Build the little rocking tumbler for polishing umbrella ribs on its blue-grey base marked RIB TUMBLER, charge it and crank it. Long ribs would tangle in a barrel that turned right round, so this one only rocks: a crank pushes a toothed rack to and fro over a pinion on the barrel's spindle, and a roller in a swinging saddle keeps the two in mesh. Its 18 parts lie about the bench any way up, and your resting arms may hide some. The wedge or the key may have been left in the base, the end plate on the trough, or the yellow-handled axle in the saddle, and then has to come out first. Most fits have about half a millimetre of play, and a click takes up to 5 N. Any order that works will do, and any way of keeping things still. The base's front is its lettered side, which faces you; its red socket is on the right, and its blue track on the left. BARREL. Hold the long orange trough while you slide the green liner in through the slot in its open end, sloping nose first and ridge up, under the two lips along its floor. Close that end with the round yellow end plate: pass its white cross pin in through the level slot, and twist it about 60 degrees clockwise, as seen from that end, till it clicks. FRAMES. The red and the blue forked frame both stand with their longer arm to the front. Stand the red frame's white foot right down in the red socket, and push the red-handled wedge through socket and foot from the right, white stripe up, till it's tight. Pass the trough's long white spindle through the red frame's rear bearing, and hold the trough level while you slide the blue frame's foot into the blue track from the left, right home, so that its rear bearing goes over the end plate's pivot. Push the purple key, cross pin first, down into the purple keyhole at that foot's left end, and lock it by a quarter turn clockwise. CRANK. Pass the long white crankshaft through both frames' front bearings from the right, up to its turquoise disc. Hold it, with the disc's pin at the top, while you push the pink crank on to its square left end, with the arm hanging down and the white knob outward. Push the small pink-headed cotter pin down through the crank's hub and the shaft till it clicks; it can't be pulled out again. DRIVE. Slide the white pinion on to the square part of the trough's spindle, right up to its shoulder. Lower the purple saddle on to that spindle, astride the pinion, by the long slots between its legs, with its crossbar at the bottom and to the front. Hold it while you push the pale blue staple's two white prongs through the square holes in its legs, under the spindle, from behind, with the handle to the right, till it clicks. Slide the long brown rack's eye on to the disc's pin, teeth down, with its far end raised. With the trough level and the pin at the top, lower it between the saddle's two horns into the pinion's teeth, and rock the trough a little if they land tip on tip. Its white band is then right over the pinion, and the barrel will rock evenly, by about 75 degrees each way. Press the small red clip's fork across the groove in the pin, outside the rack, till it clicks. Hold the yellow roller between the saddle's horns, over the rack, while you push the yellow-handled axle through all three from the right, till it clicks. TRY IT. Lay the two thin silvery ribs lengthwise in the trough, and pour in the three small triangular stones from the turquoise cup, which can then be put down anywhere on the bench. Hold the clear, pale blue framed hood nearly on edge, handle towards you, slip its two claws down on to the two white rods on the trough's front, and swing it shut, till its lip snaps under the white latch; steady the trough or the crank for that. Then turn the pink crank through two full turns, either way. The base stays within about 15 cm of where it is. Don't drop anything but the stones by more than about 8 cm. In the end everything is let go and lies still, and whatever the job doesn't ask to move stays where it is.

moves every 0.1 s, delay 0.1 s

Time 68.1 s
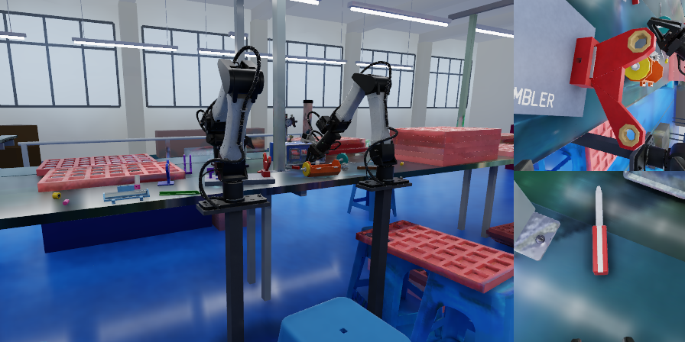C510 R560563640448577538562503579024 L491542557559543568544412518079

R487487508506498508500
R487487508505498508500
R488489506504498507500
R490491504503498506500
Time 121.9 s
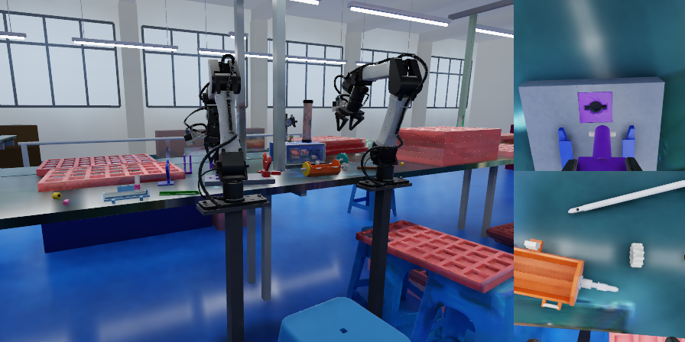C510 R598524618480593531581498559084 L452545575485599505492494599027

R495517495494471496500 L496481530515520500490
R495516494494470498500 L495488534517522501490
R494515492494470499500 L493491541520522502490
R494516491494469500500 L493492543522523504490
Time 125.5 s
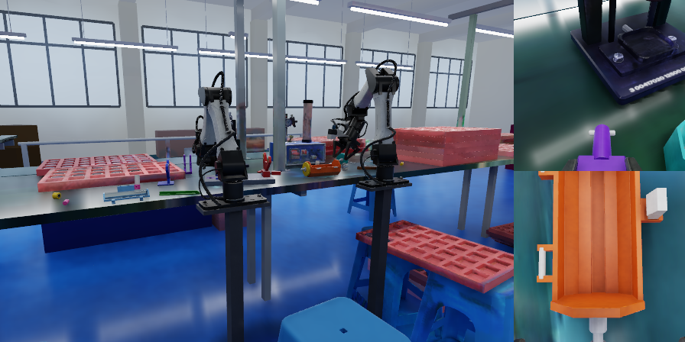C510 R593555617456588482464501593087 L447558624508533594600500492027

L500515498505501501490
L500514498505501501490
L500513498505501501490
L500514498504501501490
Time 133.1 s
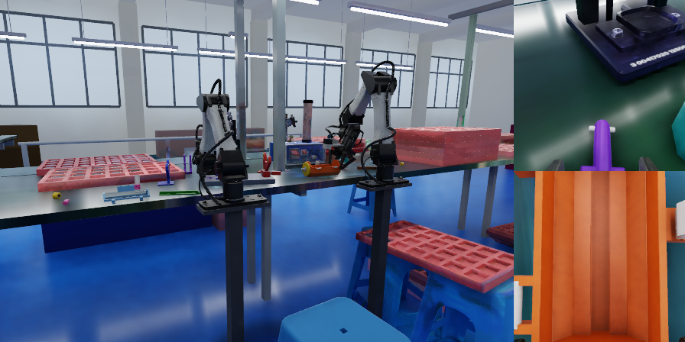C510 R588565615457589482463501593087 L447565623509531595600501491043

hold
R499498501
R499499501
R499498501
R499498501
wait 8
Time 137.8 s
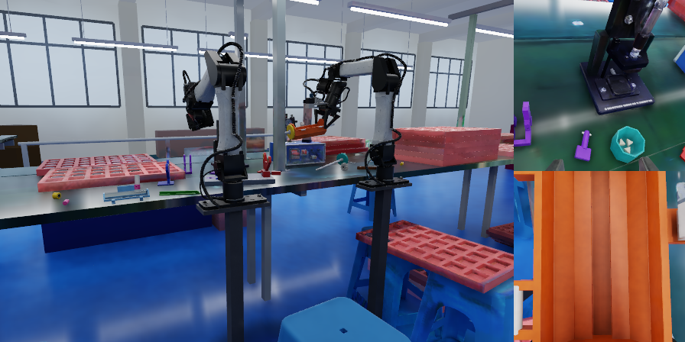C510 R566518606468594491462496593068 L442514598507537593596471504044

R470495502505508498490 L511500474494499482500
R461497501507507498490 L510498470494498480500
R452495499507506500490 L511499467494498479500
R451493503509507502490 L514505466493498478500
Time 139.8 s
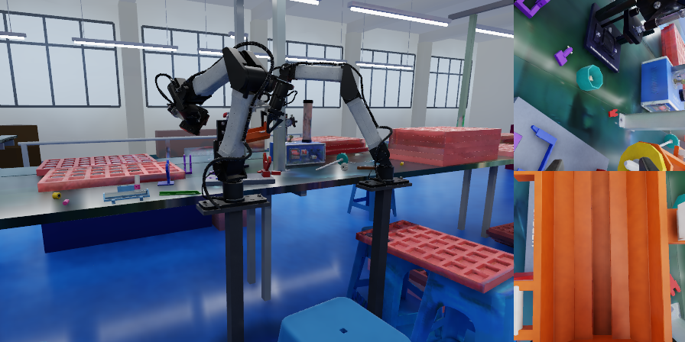C510 R507522587467594505471485595068 L445517565511543590548418533044

R441499505509507518490 L515541481498499484500
R448496506508506517490 L512527487500500488500
R451501507508505517490 L512520490502501491500
R453505509507506518490 L512517491503501493500
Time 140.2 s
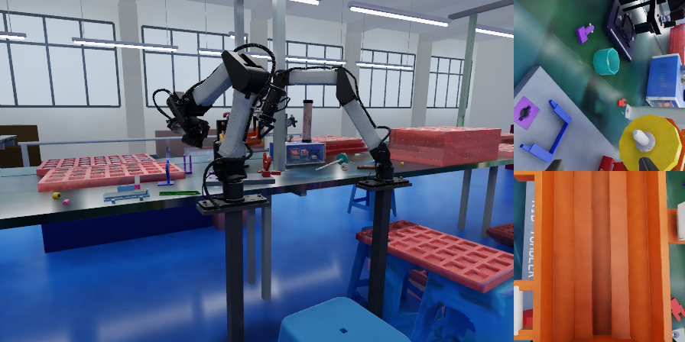C510 R497528584463593506473483595068 L446528561513545588537415538044

R451511508507506518490 L513524489502501492500
R458526508506506515490 L515523488501501492500
R462531506506505513490 L513516490502502493500
R467528506506505512490 L512511492502502494500
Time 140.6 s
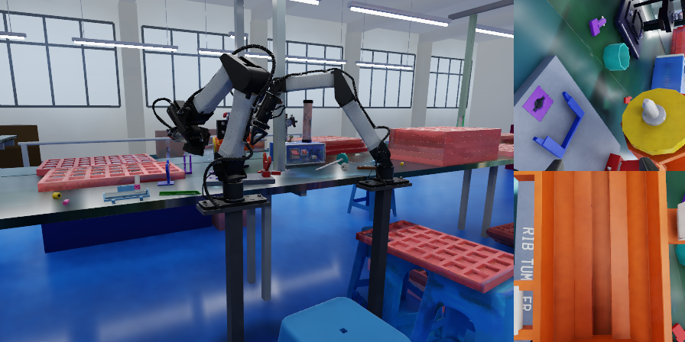C510 R491537583459591507475482595068 L448536558513545588532414540044

R469514509506505513490 L511507494502502494500
R470506511506505514490 L512505495501502495500
R473503511506505514490 L512504495501503495500
R475504510506505513490 L512504495501503495500
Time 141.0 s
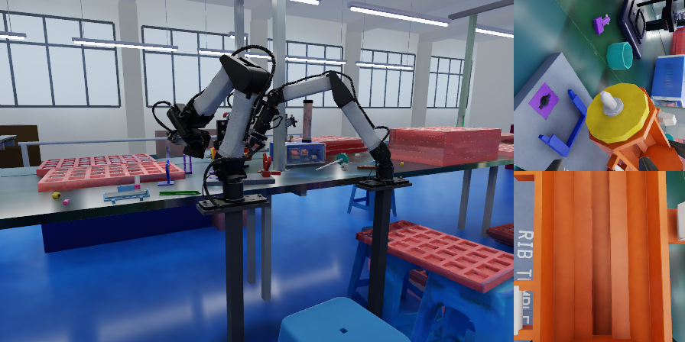C510 R489544582458590507476481595068 L448537558513545588532414539044

R477505509506504512490 L512504495501503495500
R478500509506504511490 L512504495501503495500
R480498509505504511490 L512504495501503495500
R482498509505504510490 L512504495501503495500
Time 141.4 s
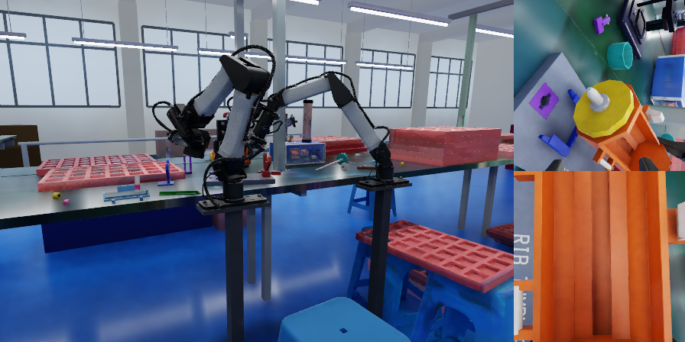C510 R488548582457590507476481595068 L448538557514545588531413539044

R485500509505504509490 L510502495500502496500
R486500509505504509490 L506500497501501497500
R485498509506504509490 L504499498
R485495509506504509490 L503502498
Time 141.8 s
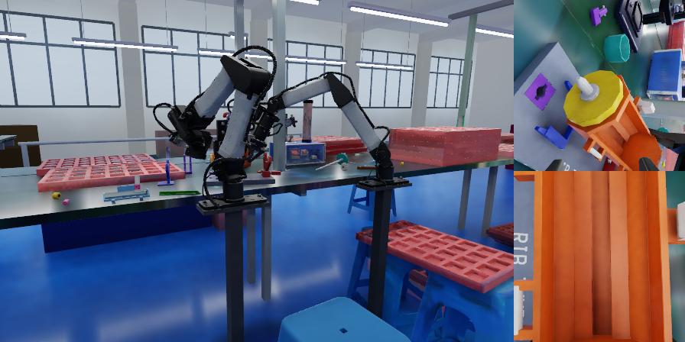C510 R489551582457590507476481595068 L450538557516543589530412537044

R485492509505504509490 L501502499
R485492509505504509490
R486492509505504509490
R486492509505504509490
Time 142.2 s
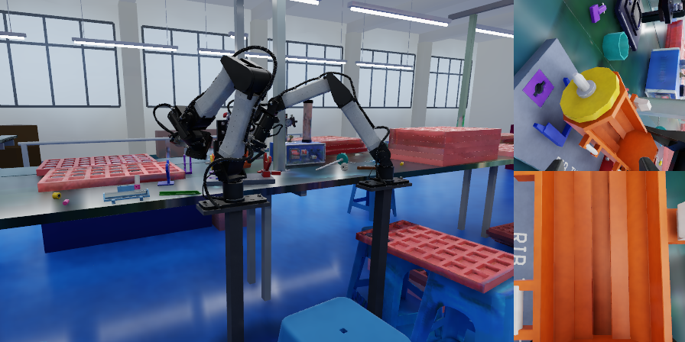C510 R489551582457590507476481595068 L451538557517543589529412537044

R486490509505503509490
R486487508504503508490
R486486507503502508490
R488487504502501507490
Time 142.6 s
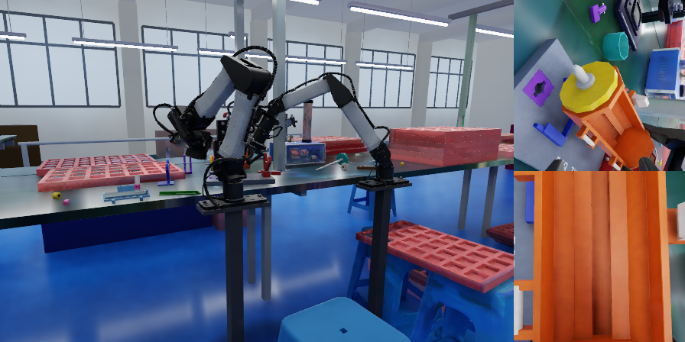C510 R488552583455589511479478595068 L451538556517543589529412537044

R490488502502500506490
R494490501501500504490
R497493500
R499494499
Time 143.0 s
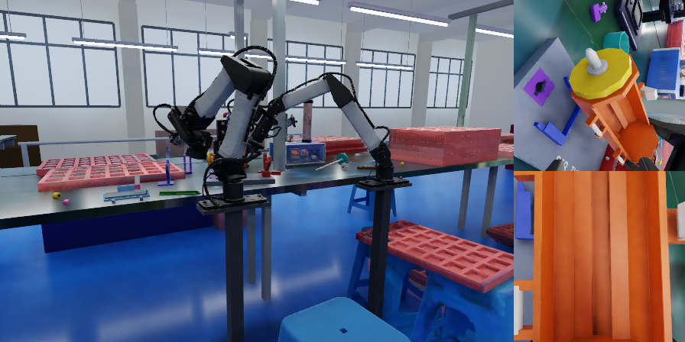C510 R485551584451587513481475595068 L451538556517543589528412537044

R499495499
R500495499
R500495499
R500495499
R500495499
R500495500
R500495500
R500496500
R500497500
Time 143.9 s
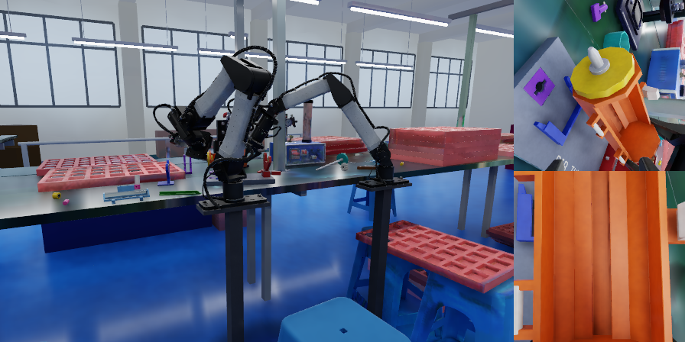C510 R485550584451586513481475595068 L451538556517543589528412537044

hold
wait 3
R503500501
R506500502500500501490
R508500503
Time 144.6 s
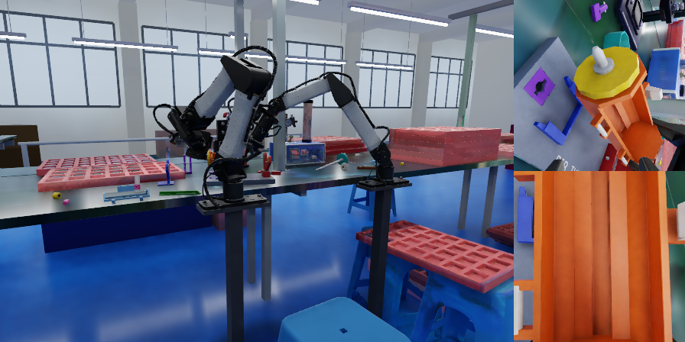C510 R485549584450586513481475595068 L451538556517543589528412537044

R508502503
R505506502
R503509502
R503511501
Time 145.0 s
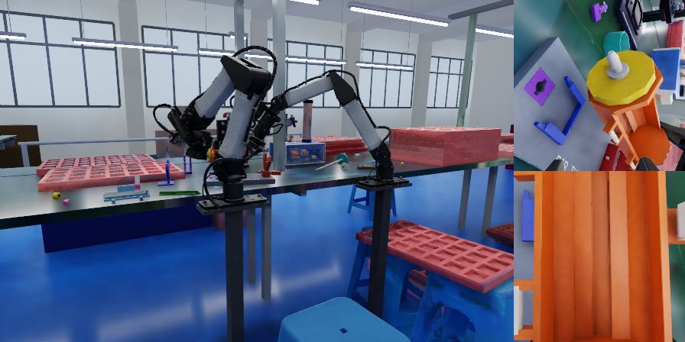C510 R486547584449585513481474595068 L451538556517543589528412537044

R503510501
R503510501
R503509501
R501505502
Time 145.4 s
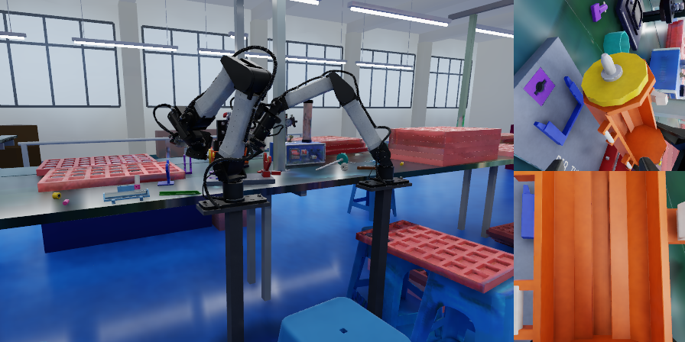C510 R487549583450586513481475595068 L451538556517543589528412537044

R500502502
R499500502
hold
hold
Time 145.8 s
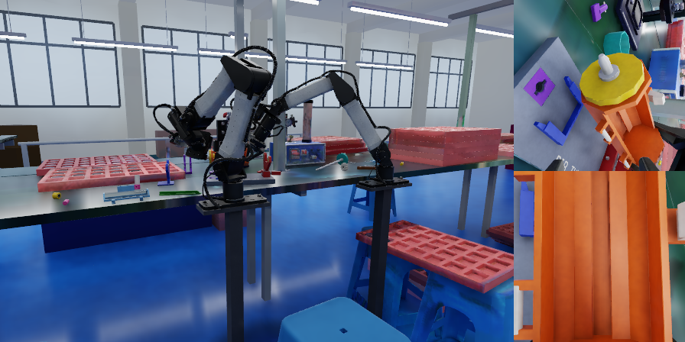C510 R487549584450585513482475595068 L451538556517543589528412538044

hold
hold
hold
hold
hold
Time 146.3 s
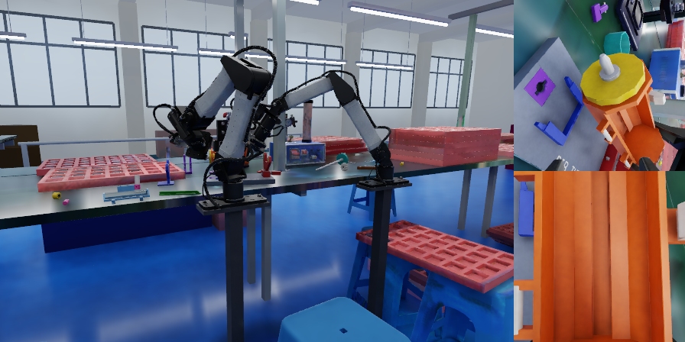C510 R487549584450585513481475595068 L451538556517543589528412538044

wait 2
R501501500
R502500500
R505501501
R508501502
R508501501
R508497502
R509495502
R508496502
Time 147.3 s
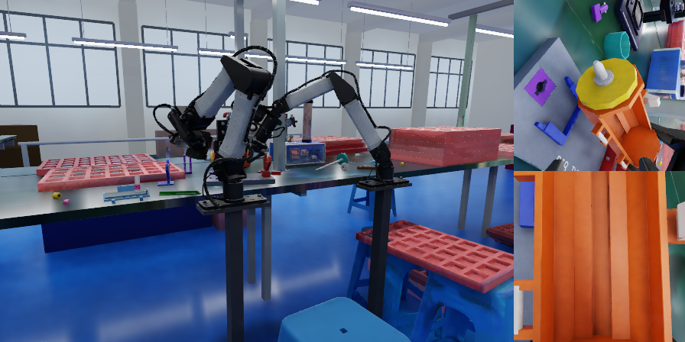C510 R489550584450586512481475595068 L451538556517543589528412538044

R507497502500501500490
R504498501
R503498500
R503498499
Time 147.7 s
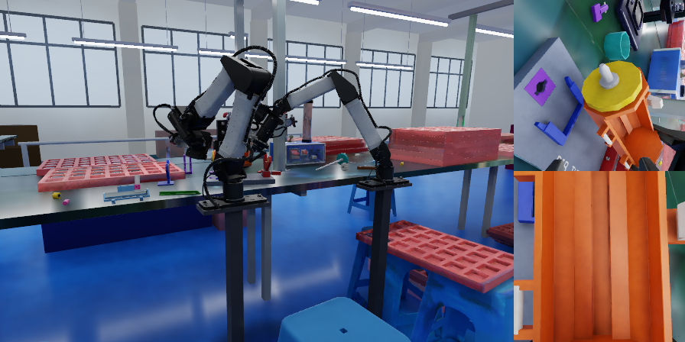C510 R490550585450586512481475595068 L451538556517543589528412538044

R503498499
R503498499
R502498500
R501497500
hold
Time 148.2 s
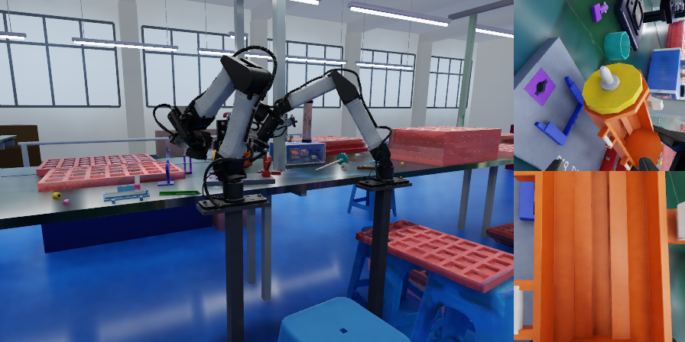C510 R490549585450586512481475595068 L451538556517543589528412538044

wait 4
R502501501
R503501502
R506501502
R508501502
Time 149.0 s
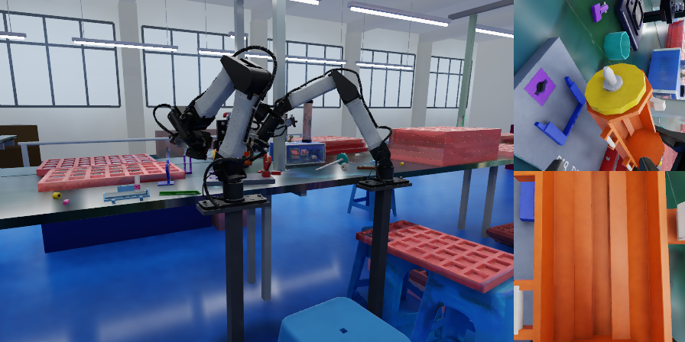C510 R491549585450586512481475595068 L451538556517543589528412538044

R509500503
R508500503
R506499503
R506500503
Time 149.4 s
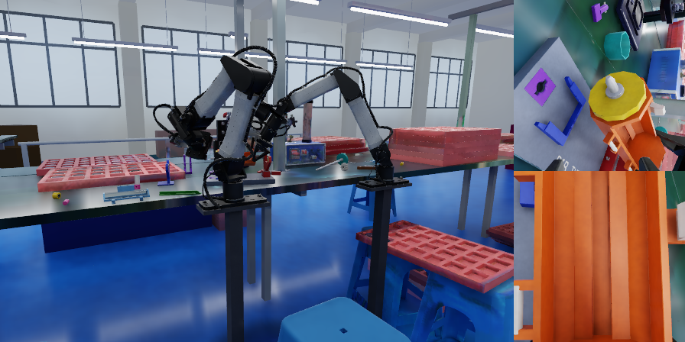C510 R495549585451586513482476595068 L451538556517543589528412538044

R505500503
R504500502
R504500502
R504500502
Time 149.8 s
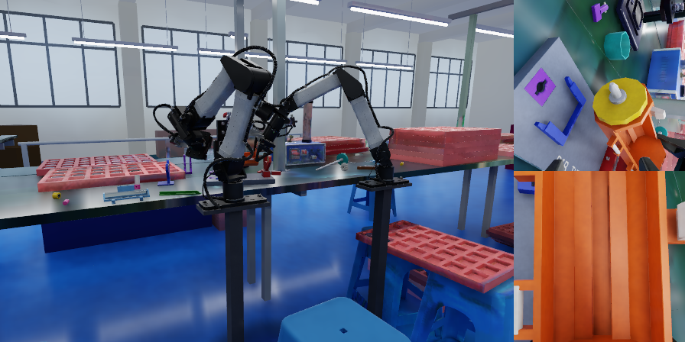C510 R498549586452587513482476595068 L451538556517543589528412538044

R503500502500498503490
R504500502
R504500501
R504501501
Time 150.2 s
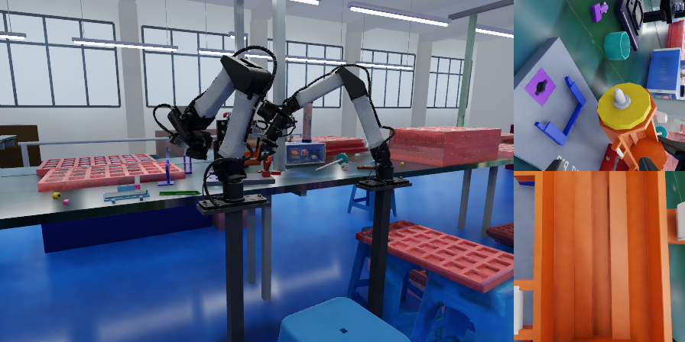C510 R500549586451586513483476595068 L451538556517543589528412538044

R503501501
R503501501
hold
R499500500
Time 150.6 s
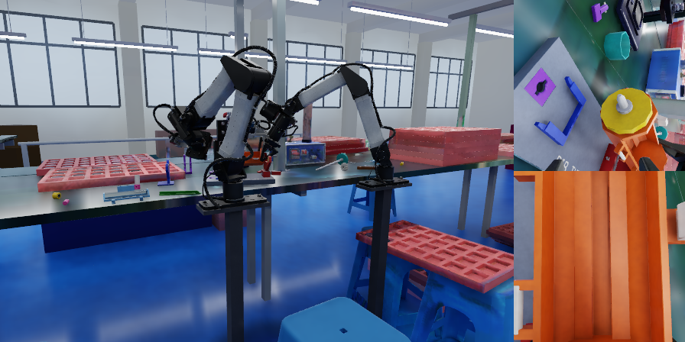C510 R502549587450586513483476595068 L451538556517543589528412538044

R497500500
R497501500
R497501500
R497501500
R497501500
R497501500
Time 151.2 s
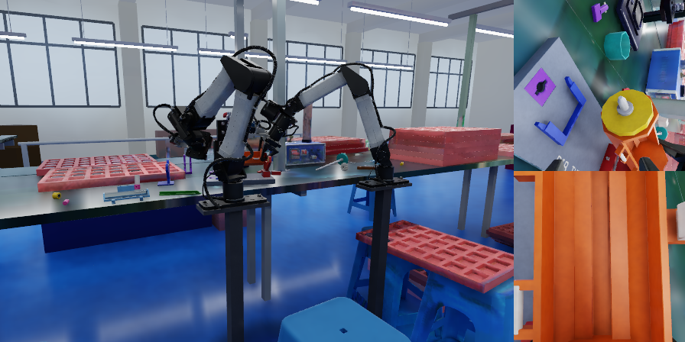C510 R502549587450586513482475595068 L451538556517543589528412538044

R498501500
hold
hold
hold
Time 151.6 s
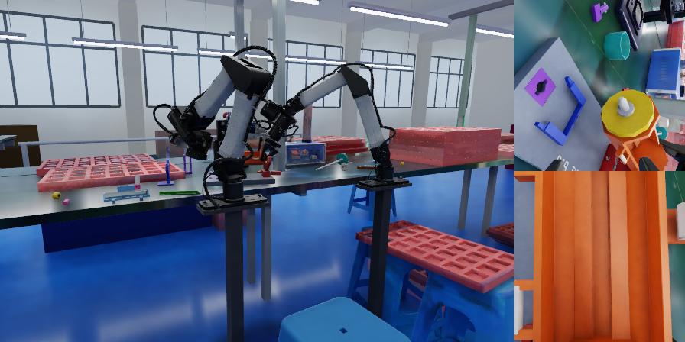C510 R502549586449585512481475595068 L451538556517543589528412538044

hold
L505500501500506496482
L509499502500511492482
L510496505501515488490
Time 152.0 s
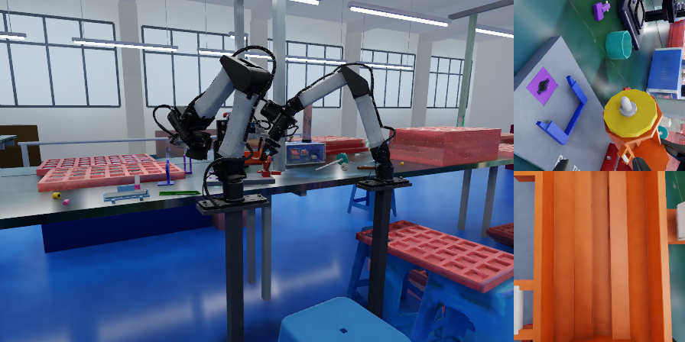C510 R502549586449585512481475595068 L451541556520545587526412540027

L511488508505518486500
L510484510508518483500
L510484510510518480500
L506484511512516478500
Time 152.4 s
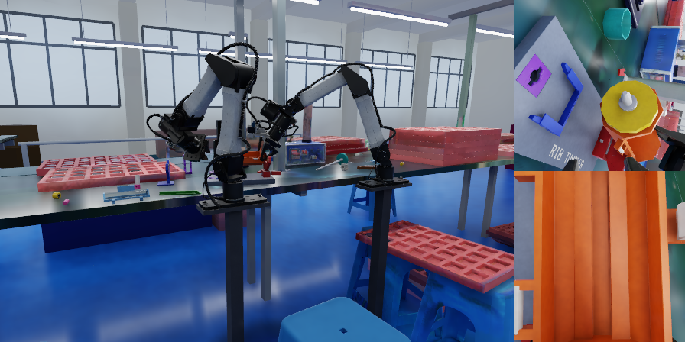C510 R502549586449585512481475595068 L451541560538540583518408536027

L503484512513513477500
L501490511513510480500
L501494510512507483500
L501494507510504487500
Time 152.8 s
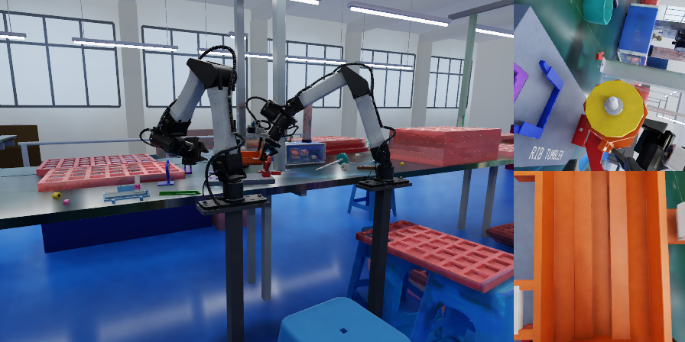C510 R502549586449585512481475595068 L450543564552526581504404528027

L502493507508503490500
L502492509507502494500
L501493509506502495500
L503493508505501496500
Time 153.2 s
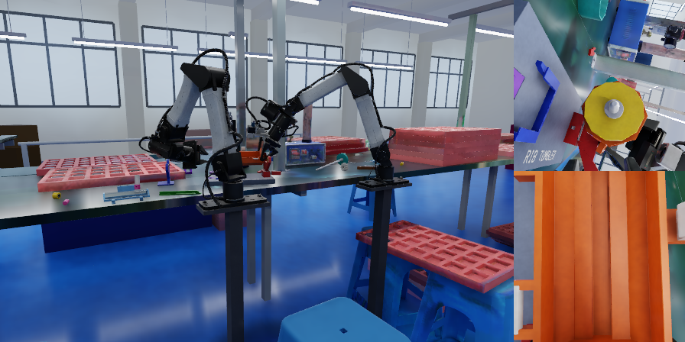C510 R502549586449585512481475595068 L449544565553521582499403525027

L507495507503502495500
L510495507503502495500
L513495506503503495500
L515495505503503495500
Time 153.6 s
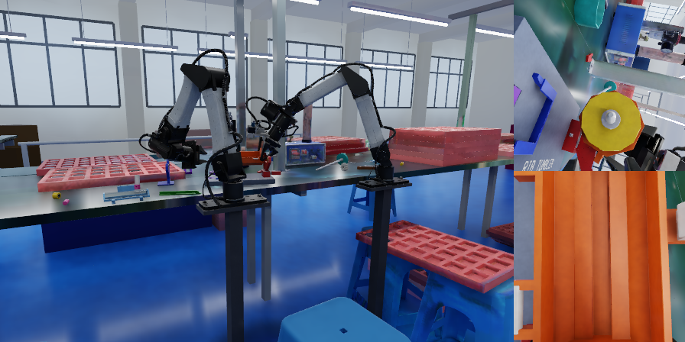C510 R502549586449585512481475595068 L449544567553520583498403525027

L515493504503503496500
L513492503503503496500
L510490502504503497500
L508489501504503498500
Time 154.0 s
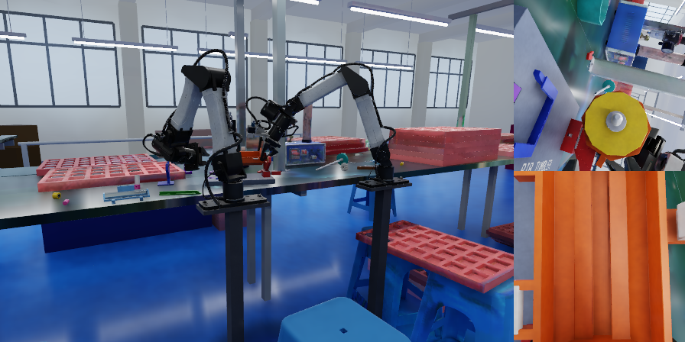C510 R502549586449585512481475595068 L450545568553520582496403526027

L509489501504503498500
L509489500504504498500
L509490500504504498500
L509490499503503498500
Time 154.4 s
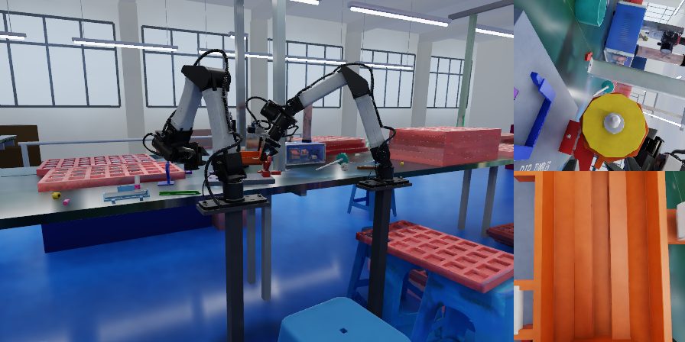C510 R502549586449585512481475595068 L451545568554518582496403525027

L507492499503502499500
L504494499
L502498499
hold
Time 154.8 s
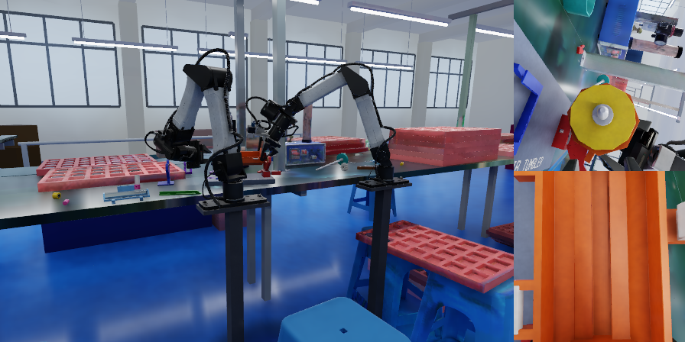C510 R502549586449585512481475595068 L453542568556516582495403522027

hold
hold
L503501510499499500511
L506501521499499500511
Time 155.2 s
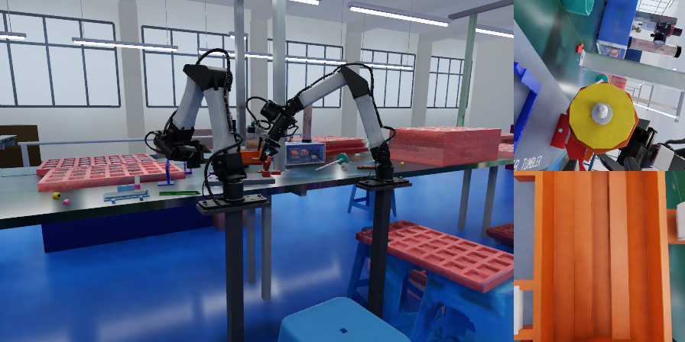C510 R502549586449585512481475595068 L453543568556515582494403522031

L510500526500499502507
L506499527502498504500
L500500523502496505500
L498503520501495504500
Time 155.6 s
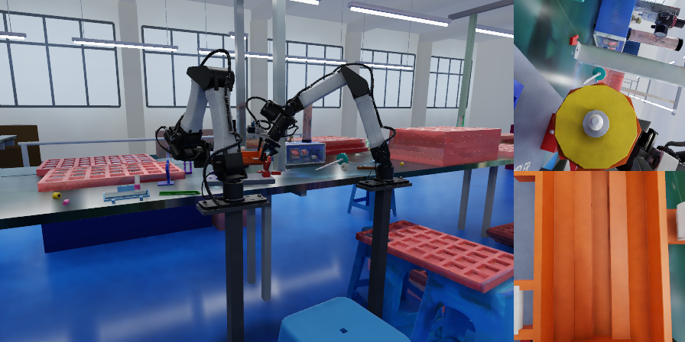C510 R502549586449585512481475595068 L460542574560513579494402521037

L497507517499495503500
L498510515498495503500
L496513513497495502500
L496515511497495502500
